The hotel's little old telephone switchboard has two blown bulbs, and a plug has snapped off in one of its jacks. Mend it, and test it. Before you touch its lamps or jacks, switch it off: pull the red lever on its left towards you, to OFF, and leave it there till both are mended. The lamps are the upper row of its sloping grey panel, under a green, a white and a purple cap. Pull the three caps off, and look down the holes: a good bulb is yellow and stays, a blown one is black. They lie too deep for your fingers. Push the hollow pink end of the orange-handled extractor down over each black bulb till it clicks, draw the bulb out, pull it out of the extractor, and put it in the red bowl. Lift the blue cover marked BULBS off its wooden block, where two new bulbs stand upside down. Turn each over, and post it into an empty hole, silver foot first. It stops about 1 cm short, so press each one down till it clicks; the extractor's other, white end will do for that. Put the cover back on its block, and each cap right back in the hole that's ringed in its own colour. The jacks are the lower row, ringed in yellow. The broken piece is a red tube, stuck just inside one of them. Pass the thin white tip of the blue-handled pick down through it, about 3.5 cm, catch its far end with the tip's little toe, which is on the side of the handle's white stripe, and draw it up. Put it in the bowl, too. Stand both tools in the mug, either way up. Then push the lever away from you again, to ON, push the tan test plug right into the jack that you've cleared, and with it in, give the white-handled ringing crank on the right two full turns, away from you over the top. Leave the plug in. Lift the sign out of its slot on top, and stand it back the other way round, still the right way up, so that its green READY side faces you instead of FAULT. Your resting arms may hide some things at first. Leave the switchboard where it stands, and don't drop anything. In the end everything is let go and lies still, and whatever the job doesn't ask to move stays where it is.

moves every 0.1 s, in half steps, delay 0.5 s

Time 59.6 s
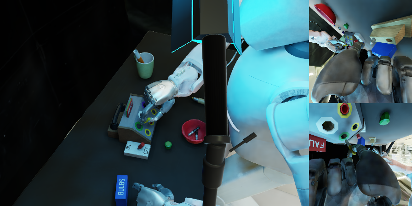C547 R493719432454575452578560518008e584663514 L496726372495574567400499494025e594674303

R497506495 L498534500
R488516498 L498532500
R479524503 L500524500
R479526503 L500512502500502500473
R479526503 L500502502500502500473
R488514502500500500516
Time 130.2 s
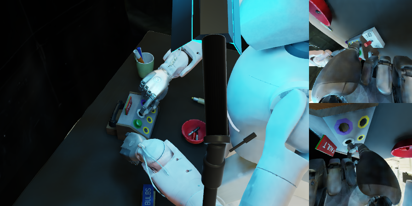C547 R492723448459587472566549557022e580650517 L488727415511587548403499524038e546670312

R493506503499496506490
R496508501
R498506500
R496508499
R492512501
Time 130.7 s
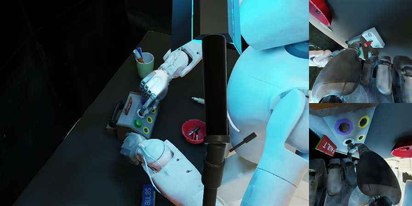C547 R491723448459587472566550557022e580651517 L488728415511587548403499524038e547670312

R492512501
R490512502
R494506501
hold
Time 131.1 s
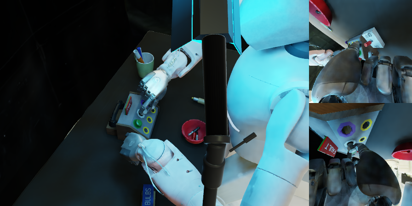C547 R490724449457586471564551558022e579652516 L488728415511587548403499524038e547670312

R500502500500502500522
R500502500500502500522
R500502500500500498512
R502504502
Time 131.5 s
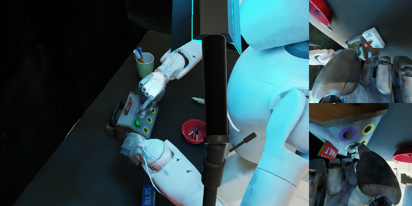C547 R489726449457586471563551558022e578653514 L488728415511587548403499524038e547670312

R502504502
R502504500
R502504500
R502504502
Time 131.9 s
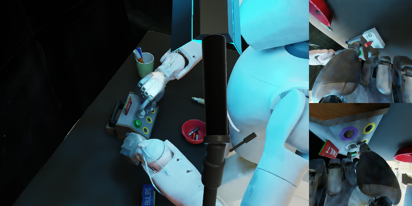C547 R488726449457585471564552557039e578653514 L488728415511587548403499524038e547670312

R502504502
R518482499
R537462498
R532466527492520489500
R526480553481540477500
R525490564476548472500
R524494570474548472500
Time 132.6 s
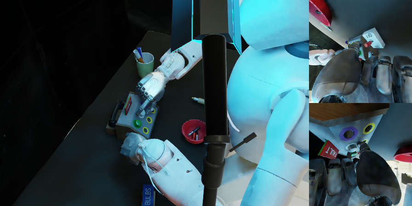C547 R490724448458586471564551557039e580652516 L488728415511587548403499524038e547670312

R523504572474548470500
R523512574476550470500
R523522572476548470500
R524530570474548470500
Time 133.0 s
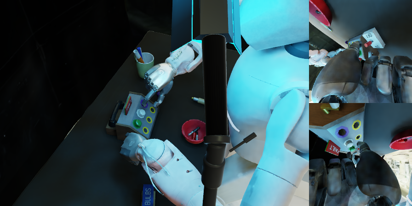C547 R497719458463588470583546533039e590649523 L488728415511587548403499524038e547670312

R524538570474548470500
R524542570474548470500
R517546551483536479500
R511550532490522488500
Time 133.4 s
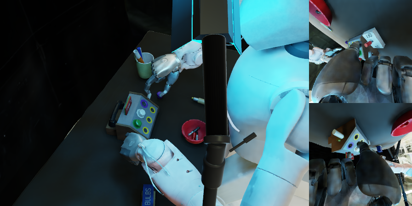C547 R502721474471589465596527491039e601649528 L488728415511587548403499524038e547670312

R506530513495510493500
R502506500
hold
hold
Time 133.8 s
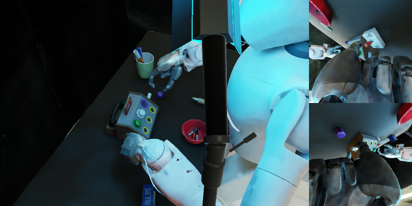C547 R506731488476588458590504456039e606650529 L488728415511587548403499524038e547670312

hold
hold
R498520502
R497540504
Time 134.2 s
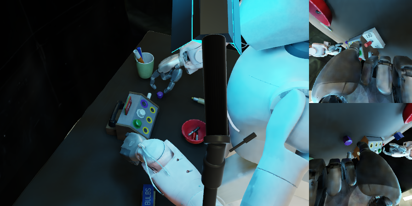C547 R507734490477587457588500452039e606652529 L488728415511587548403499524038e547670312

R500538500
R500530498
R500516498498498500470
R500504498498498500470
R500500500500500500490
R500500500500500500491
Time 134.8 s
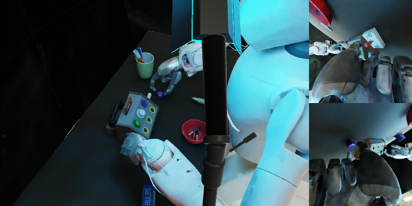C547 R507740491477587457588500452039e604654528 L488728415511587548403499524038e547670312

R500500500500500500491
hold
hold
R500476500
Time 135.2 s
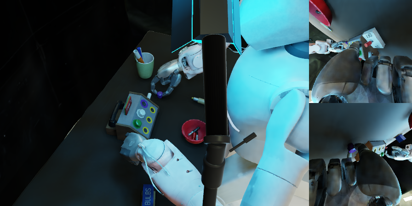C547 R507742491477587457588500453022e604655527 L488728415511587548403499524038e547670312

R500450500
R500468502
R500494502
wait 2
R496488487514486514490
R492474472526472530490
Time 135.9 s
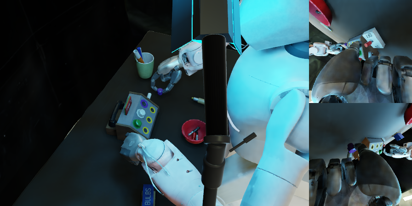C547 R506736490477587457588500453022e605653528 L488728415511587548403499524038e547670312

R491470468527468532490
R491472468528468531490
R488474462526466530490
R488476460526464528490
R486478457523458520490
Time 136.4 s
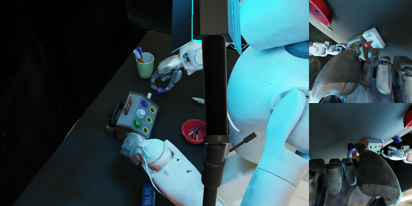C547 R505733487471588463592515463022e605652529 L488728415511587548403499524038e547670312

R485478455520454513490
R483480453522454513490
R482482449522452513490
R482482449522452513490
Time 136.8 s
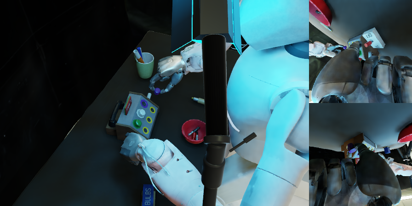C547 R503727479459587473591541494022e602651528 L488728415511587548403499524038e547670312

R481484451522454515490
R478500470513470510490
R477514488506486503490
R489512494
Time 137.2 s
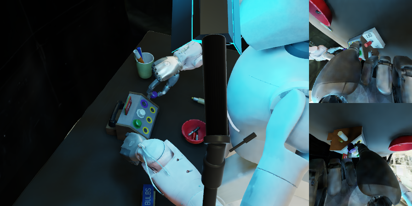C547 R499722469460588473581547534022e595649526 L488728415511587548403499524038e547670312

R499502496
hold
hold
hold
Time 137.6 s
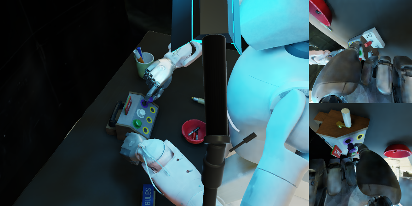C547 R495722462460588473567548556022e588648522 L488728415511587548403499524038e547670312

hold
R498502502500500502490
R496506501499500504490
R496506501
R496506501
R494508501
R492510501
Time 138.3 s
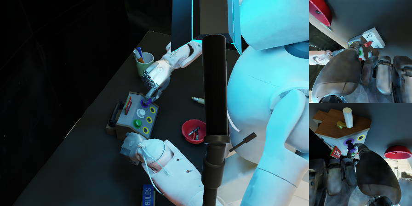C547 R494722462460588473567548557022e586649521 L488728415511587548403499524038e547670312

R492510501
R492512501
R494506501
hold
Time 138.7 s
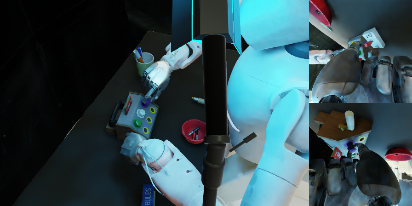C547 R493724462459587473566549557022e585650520 L488728415511587548403499524038e547670312

R500502502500500500522
R500502502500500500522
R500500500500500500513
hold
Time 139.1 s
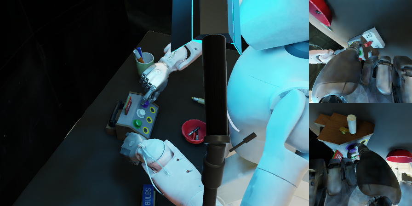C547 R492726462459587473566549557022e584651519 L488728415511587548403499524038e547670312

hold
hold
hold
hold
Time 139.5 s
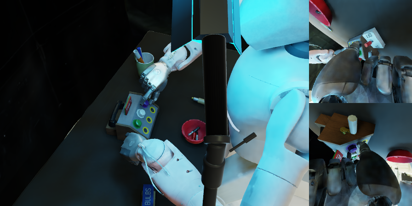C547 R492726462459587472566549557040e584651519 L488728415511587548403499524038e547670312

hold
R519482497
R539462494
R559474513509496493500
R575494528516490486500
R583506537519488483500
R589512542519486479500
R589514542519486479500
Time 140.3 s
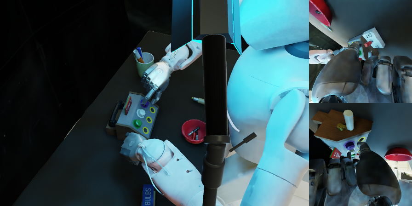C547 R496722461459587472566549557040e588648522 L488728415511587548403499524038e547670312

R589514540521486481500
R591514540521486481500
R589514540519486479500
R589514540519486479500e531466507
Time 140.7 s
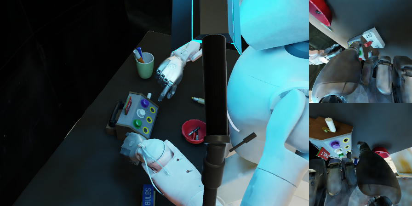C547 R515723468475595482565531569040e598641528 L488728415511587548403499524038e547670312

R589512540521486481500e528464504
R561522527516490488500
R536534516507494493500
R517522507
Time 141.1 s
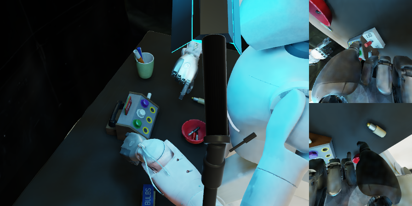C547 R535727476492600495560509579040e607636531 L488728415511587548403499524038e547670312

R502504502e486488498
Re488486498
hold
hold
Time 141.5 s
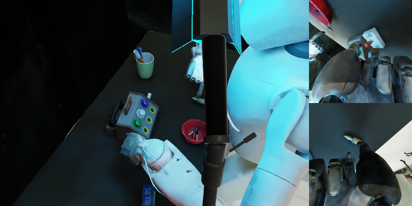C547 R550732483502600506554493584040e611632532 L488728415511587548403499524038e547670312

hold
R498524498 L499516508
R496550497 L498530516
R500548498e451502487 L499532520
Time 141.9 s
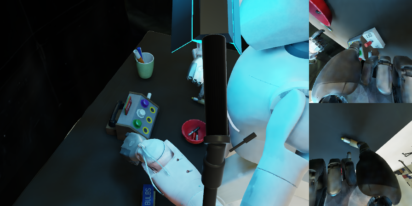C547 R550733483503600507553493584040e608632531 L488728415511587548403499524038e547671312

R500536498e453494487 L497530522
R500518498502498500487 L494514513
R507510495500498498487 L491498507
R505506495500500498484 L481492505
R505504495500500500490e481484493 L475490506
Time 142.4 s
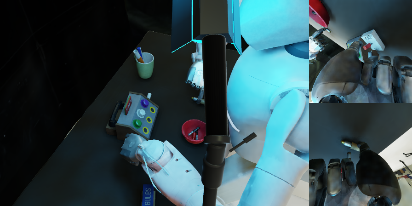C547 R550741483503600506554493584040e604633530 L488733418512587548403499524038e547673315

R503502496500500500490e477480490 L473494506
R502500500500500500491 L472498508
R502500500500500500491 L472504508
R502502500500500500491 L475508506
